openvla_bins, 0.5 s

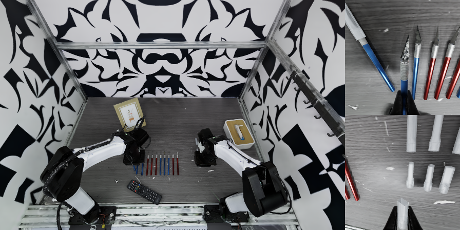R 143 259 864, -20 60 77, 98 12 16, 12. L -183 253 872, 3 60 80, 100 -3 -1, 7. Camera 885, 1 -63 -78

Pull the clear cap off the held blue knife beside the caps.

155 146 132 127 144 116 1 130 135 140 127 129 127 0
